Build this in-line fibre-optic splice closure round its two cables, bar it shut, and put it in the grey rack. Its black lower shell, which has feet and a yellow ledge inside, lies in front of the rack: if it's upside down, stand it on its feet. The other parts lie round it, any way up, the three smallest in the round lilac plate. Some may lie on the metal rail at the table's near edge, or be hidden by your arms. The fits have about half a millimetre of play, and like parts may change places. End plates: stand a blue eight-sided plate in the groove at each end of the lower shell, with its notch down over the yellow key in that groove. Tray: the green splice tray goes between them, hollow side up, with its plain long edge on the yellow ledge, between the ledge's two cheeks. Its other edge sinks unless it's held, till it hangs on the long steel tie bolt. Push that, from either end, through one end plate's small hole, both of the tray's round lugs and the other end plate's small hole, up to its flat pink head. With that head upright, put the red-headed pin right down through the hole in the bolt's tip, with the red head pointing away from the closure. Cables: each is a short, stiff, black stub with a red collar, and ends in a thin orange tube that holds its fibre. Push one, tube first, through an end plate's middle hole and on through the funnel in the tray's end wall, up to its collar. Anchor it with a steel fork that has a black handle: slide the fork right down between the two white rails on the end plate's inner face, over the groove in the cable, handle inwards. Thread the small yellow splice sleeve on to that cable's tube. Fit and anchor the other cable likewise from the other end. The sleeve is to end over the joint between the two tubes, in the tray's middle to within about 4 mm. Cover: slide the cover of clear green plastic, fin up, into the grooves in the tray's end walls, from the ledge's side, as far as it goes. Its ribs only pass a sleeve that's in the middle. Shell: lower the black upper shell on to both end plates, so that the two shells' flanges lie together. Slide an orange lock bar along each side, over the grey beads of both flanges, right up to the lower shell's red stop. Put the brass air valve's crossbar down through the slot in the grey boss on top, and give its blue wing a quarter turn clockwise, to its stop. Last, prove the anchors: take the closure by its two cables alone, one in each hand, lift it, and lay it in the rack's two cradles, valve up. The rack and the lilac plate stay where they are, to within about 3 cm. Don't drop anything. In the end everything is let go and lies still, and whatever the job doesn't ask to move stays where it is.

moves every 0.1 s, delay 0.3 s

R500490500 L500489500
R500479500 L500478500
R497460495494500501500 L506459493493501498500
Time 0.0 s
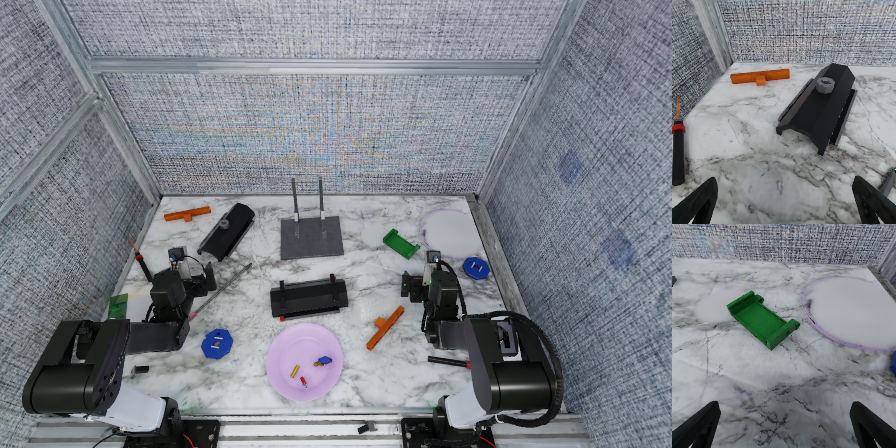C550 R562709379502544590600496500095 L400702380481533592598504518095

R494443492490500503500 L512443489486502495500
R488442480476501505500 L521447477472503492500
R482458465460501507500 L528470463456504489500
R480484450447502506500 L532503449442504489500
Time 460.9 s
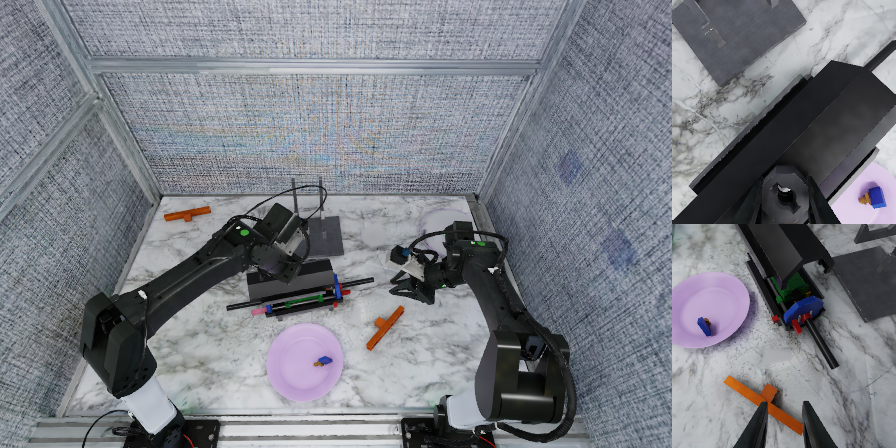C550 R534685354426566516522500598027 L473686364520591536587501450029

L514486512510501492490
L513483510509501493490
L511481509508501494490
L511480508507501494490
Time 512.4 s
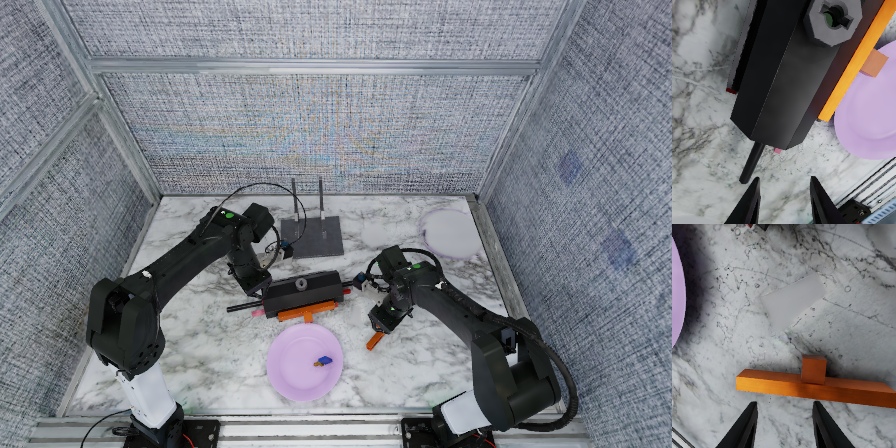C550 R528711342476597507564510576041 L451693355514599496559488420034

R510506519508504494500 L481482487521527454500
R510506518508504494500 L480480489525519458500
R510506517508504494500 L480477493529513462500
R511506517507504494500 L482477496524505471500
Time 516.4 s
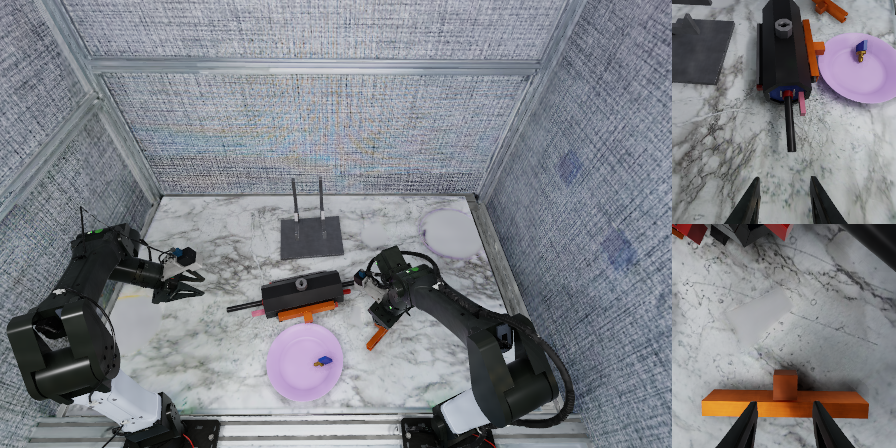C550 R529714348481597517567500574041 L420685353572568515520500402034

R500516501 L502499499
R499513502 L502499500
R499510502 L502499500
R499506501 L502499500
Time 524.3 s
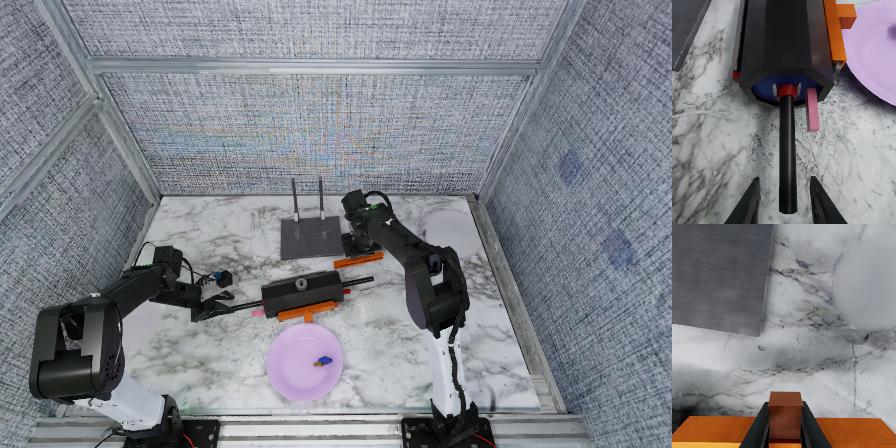C550 R515711397492595529597500525022 L433709354569570518525500403034

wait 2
R498502498 L503502500
R497504494 L507505500
R495506491 L510509501
R496508488 L511513501
R496509487 L510516500
R496508489 L509516500498498500500
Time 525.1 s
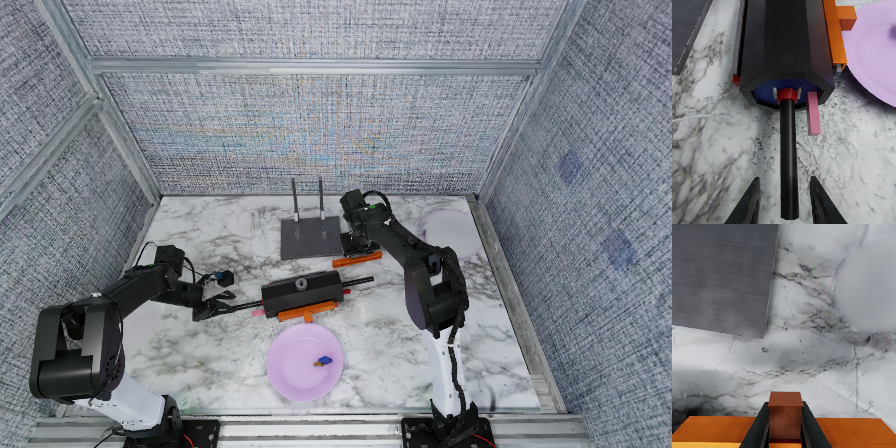C550 R514711397492595530597500525022 L434709354569570518524501403034

R495505492 L507514500498497500500
R495504494 L505512500
R498503495 L503510500
R501503496 L502509499
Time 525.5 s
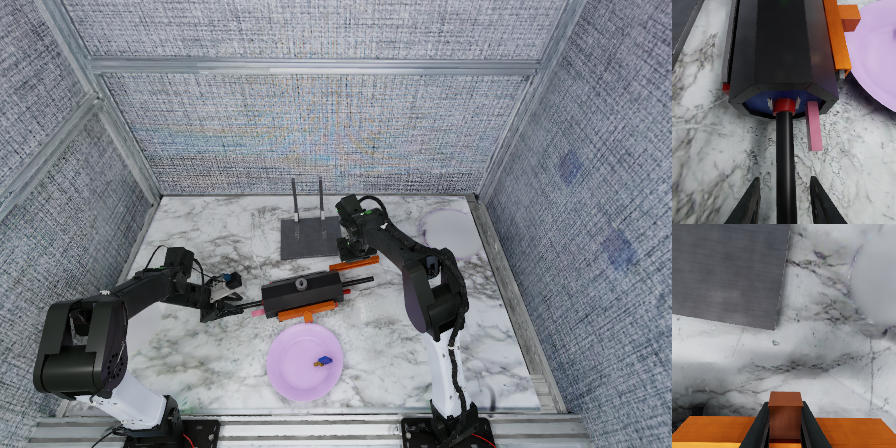C550 R512712394492595530597500526022 L438712354569570517524500403034

R503504496 L501507498
R503503496 L500506497
R503504496 L499506496
R503504496 L499506496
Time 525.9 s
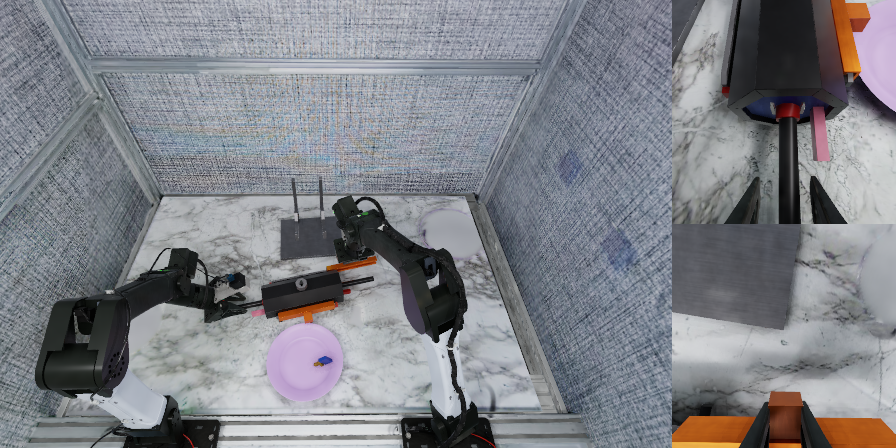C550 R510712393492595530597500526022 L439714355569570518525501403034

R503504496 L499506496
R503504496 L499506496
R503504496 L499506496
R503504496 L499506496
R503503496 L499506496
R502502498 L499504497
R501500499
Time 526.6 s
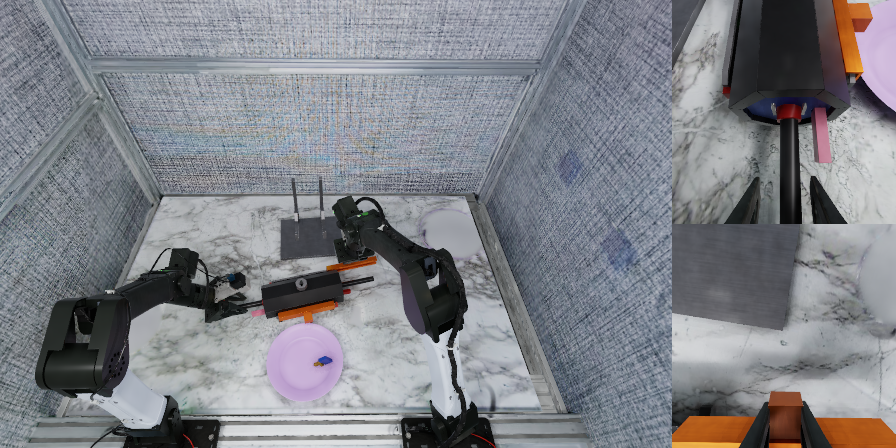C550 R510713393492595530597500525022 L440714355569570518525500403034

hold
hold
L500500500500500500466
R500500499499500500490 L500500500500500500466
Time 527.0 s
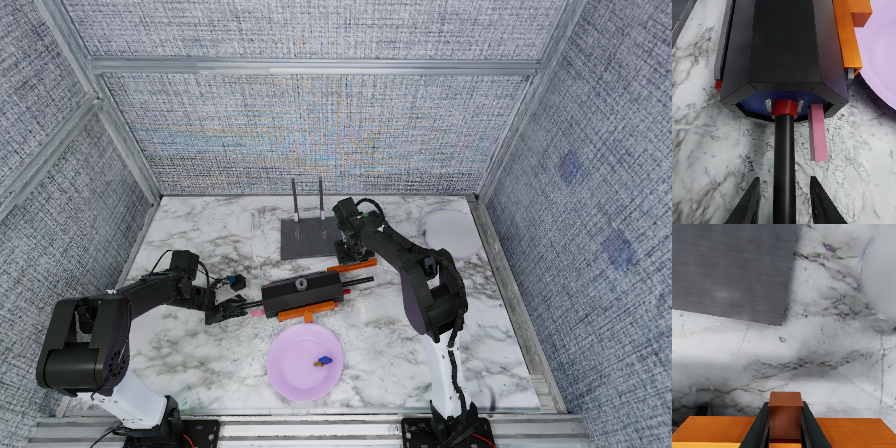C550 R511713392492595530597500525022 L439715355569571518526499403034

L500500500500500500486
L500500500500500500488
L500500500500500500487
L500500500500500500487
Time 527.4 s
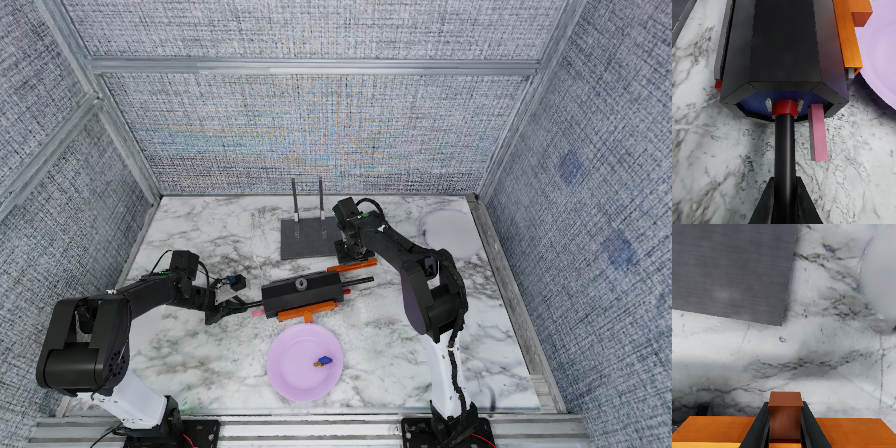C550 R511713392492595530597500525022 L439715355569571518526499403014

R499500499
R498500499
R496500499
R495499499
R495499500
R497499500
R497499501
R497499501
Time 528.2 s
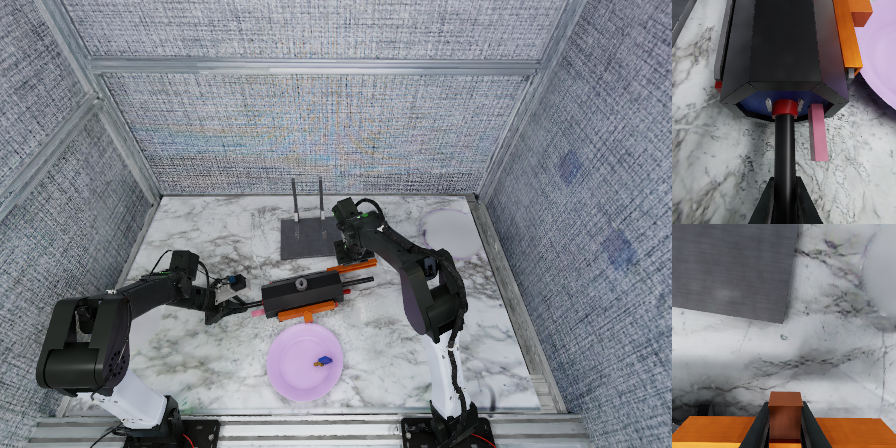C550 R510713392493595529597500525022 L439715355569571518526499403014

R497500501
R497499501
R497499501
R497500501
R497499501
R497499501
R497499501
R497499501
R497499501
R497500501
R498501501
R498502500
R498502500
R498502501
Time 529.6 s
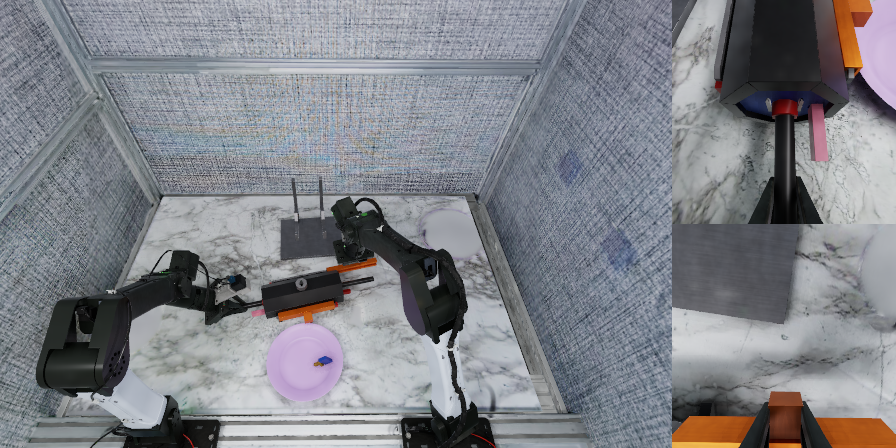C550 R510713392493595529597499525022 L439715355569571518526499403014

R498503501
R498503501
R498503500
R498503500
R498503500
R498503500
R498503500
R498503500
R498503500
R498503500
R499503501
R499503501
R499503501
R499503501
R499503500
R498503500
R498503500
R499503500
R498503500
R499503500
R498503500
R498503500
R498503500
R498503500
R498503500
R499503500
R499503500
R499503500
R499503500
R499503500
R498503500
R498503500
R498503500
R498503500
R498503500
R499503500
R498503500
R499502500
R499502500
R499503500
R499502500
R499502500
R499502500
R499503500
R497503500
R495503500
R496503500
R497502500
hold
R504501500
R506501500
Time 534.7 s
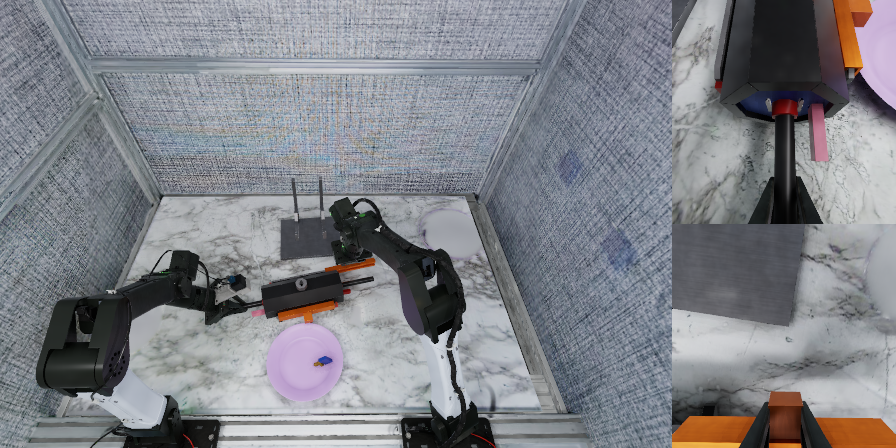C550 R508713392492595530597500525022 L439715355569571518526499403014

R506501500
R506501500
R506501500
R506501500
R505501500
R505501500
R504501499
R504501499
R494500497498499501508
R485500495498498503500
R482499494498499502500
R481499494
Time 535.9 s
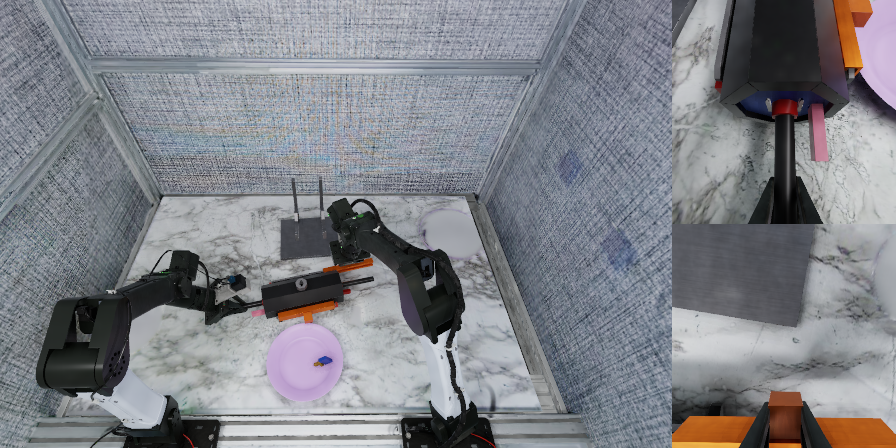C550 R508713392492595530597500526022 L439715355569571518526499403014

R482498494
R484498494
R483498494
R481498494
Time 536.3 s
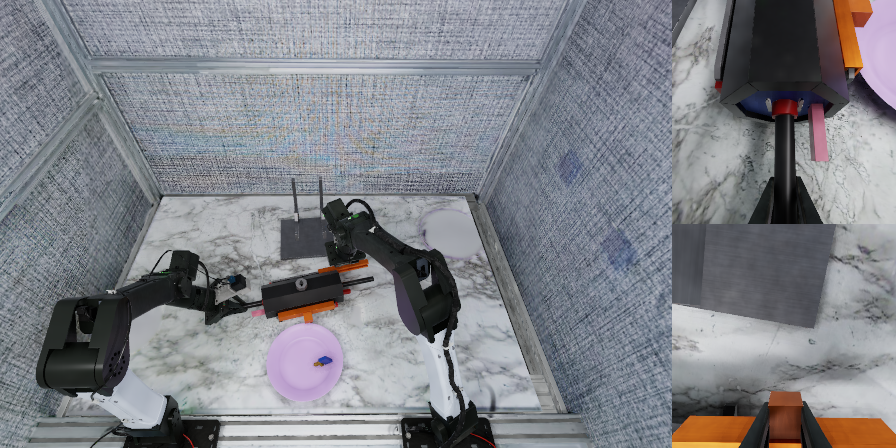C550 R504713391490595529596502527022 L439715355569571518526499403014

R480498494
R480498493
R482498494
R484498494
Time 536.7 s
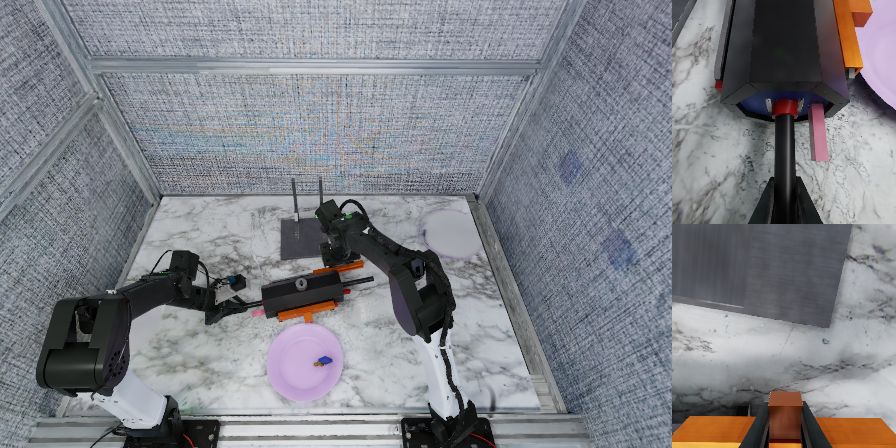C550 R500713390491595529597501526022 L439715355569571518526499403014

R493499497500501500500
R500500498500502499500
R502500499
hold
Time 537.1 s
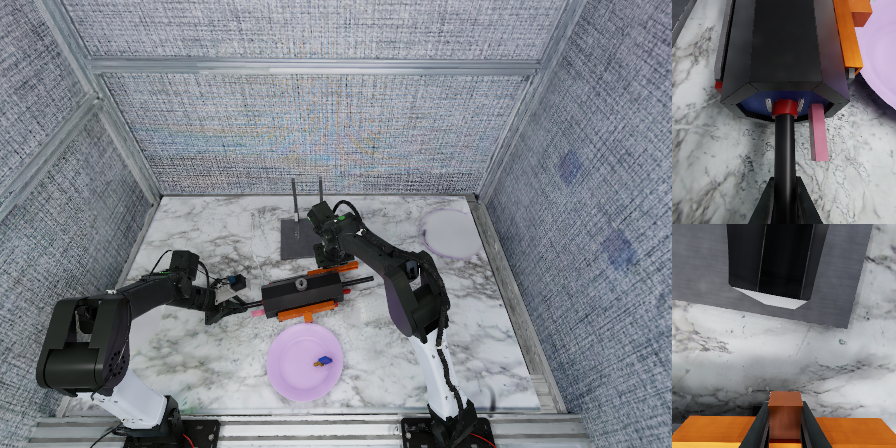C550 R496713389491595529597501526022 L439715355569571518526499403014

hold
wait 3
R499499498500500500514
R498499498500500500510
R492499497499499502500
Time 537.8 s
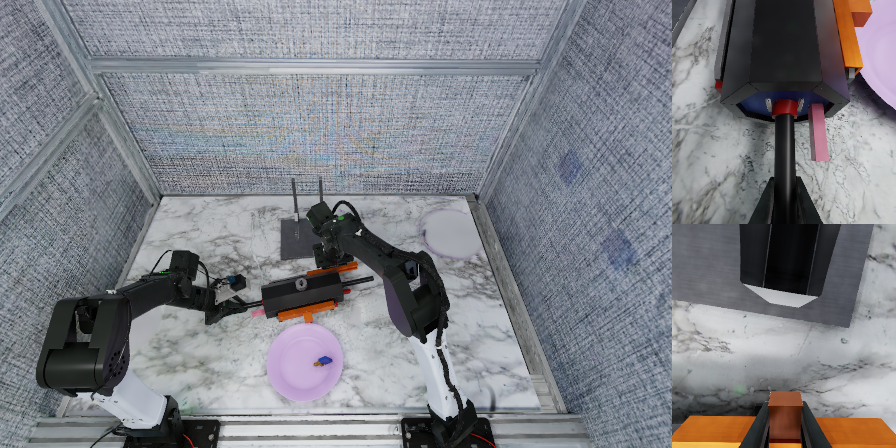C550 R496713389491595529597501525022 L439715355569571518526499403014

R487498497497498504500
R483498496496498506500
R481500496495498507500
R480502493494498507500
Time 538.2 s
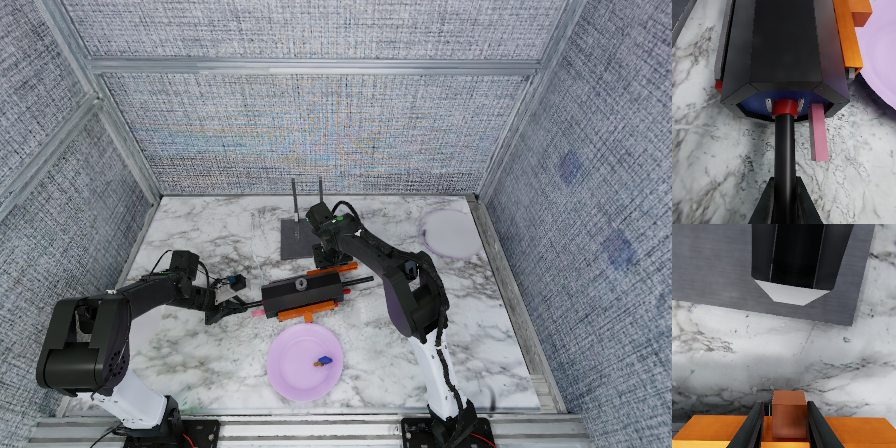C550 R495713388491595529597502524032 L439715355569571518526499403014

R478503492494498507500
R477503491495498506500
R477504490496498504500
R478504490497498502500
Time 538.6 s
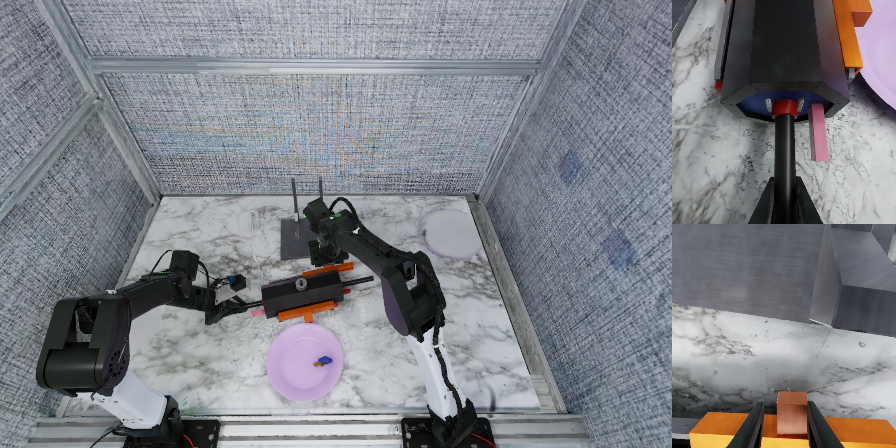C550 R491711389485595527597508524032 L439715355569571518526499403014

R480504491497498501500
R481504491498498500500
R483504492
R484505492
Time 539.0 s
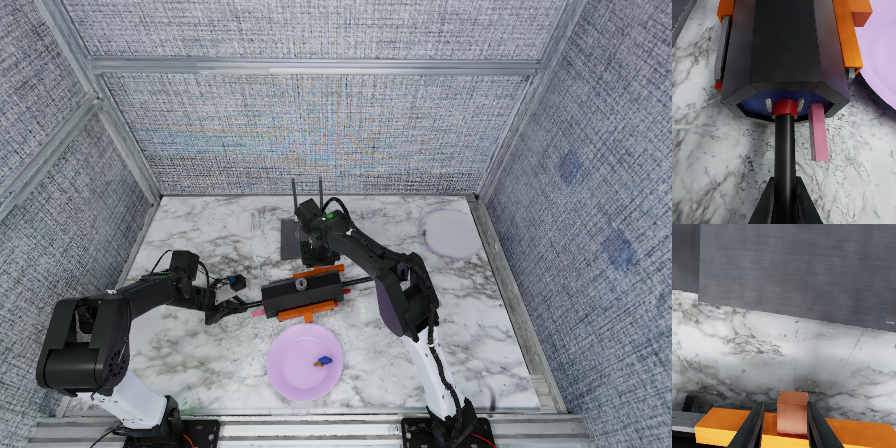C550 R484711387481595525596513524032 L439715355569571518526499403014

R484505492
R484505492
R484506492
R484507492
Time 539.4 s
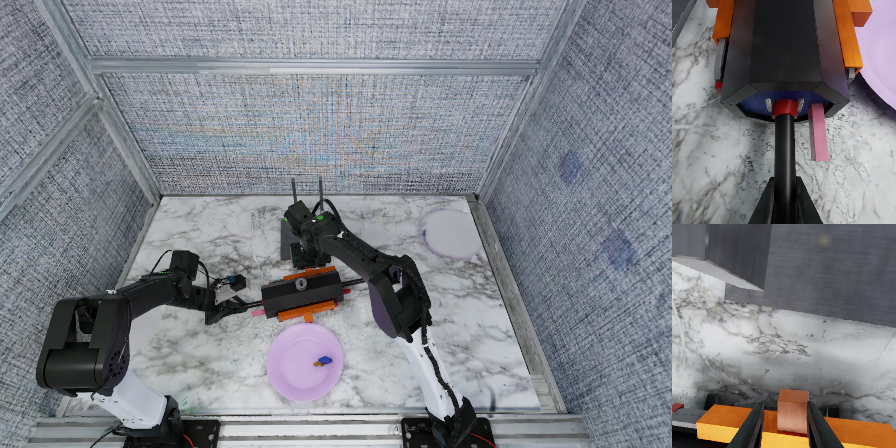C550 R478711385480595524596514525032 L439715355569571518526499403014

R487506493498500498500
R491506495498500498500
R494506496498500498500
R501507497498500497500
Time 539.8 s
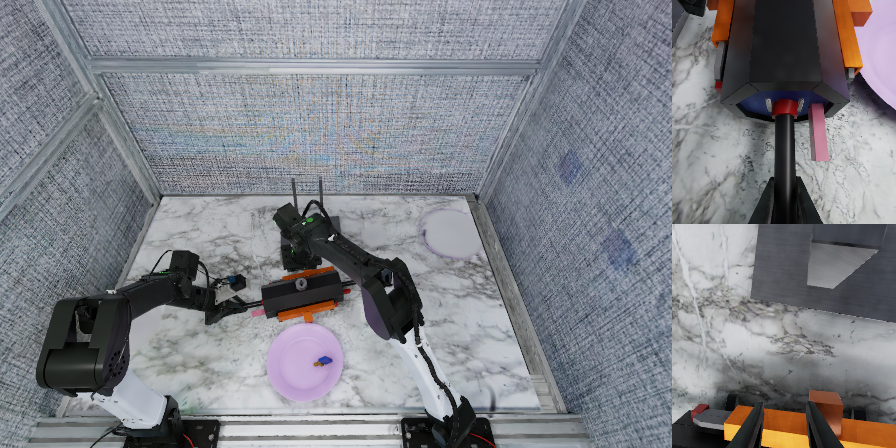C550 R471710383479595524595515526032 L439715355569571518526499403014

R505507499499500496500
R506507499499500496500
R505507500499500497500
R504506500499500497500
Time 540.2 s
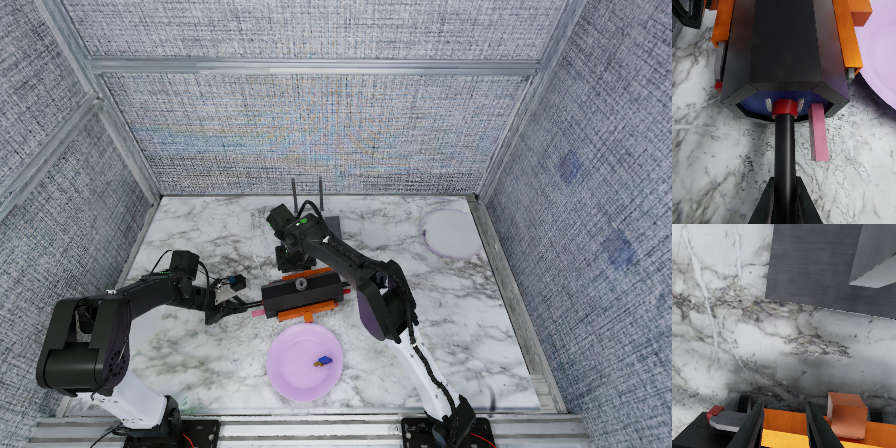C550 R469710383479595523596515525032 L439715355569571518526499403014

R504506501
R504506501
R504506500
R504506500
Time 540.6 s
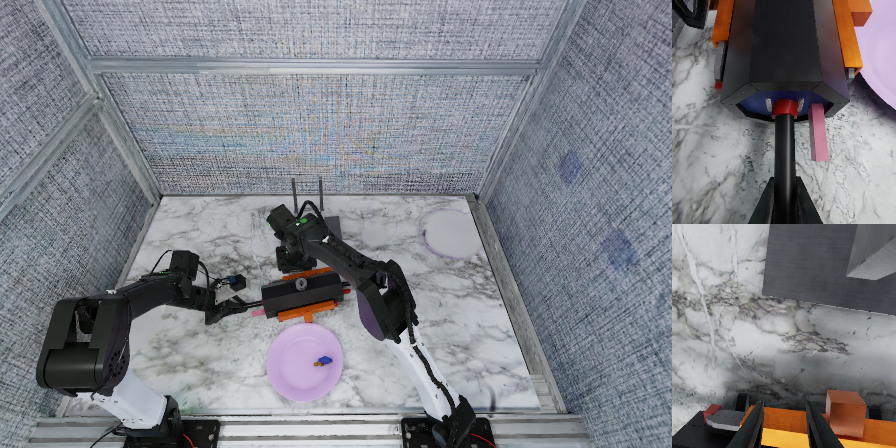C550 R469711382480595522596515525032 L439715355569571518526499403014

R504506500
R504506500
R504506500
R504506500
R504506500
R504506500
R502503500500500499508
R500499500500500500508
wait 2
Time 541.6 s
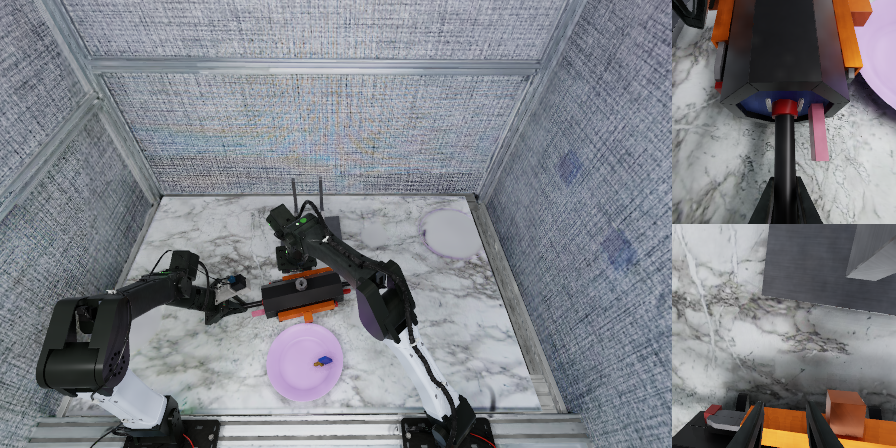C550 R469711382480595522596515525032 L439715355569571518526499403014

R502489500
R503479501
R506465502504492502500
R510460501506485504500
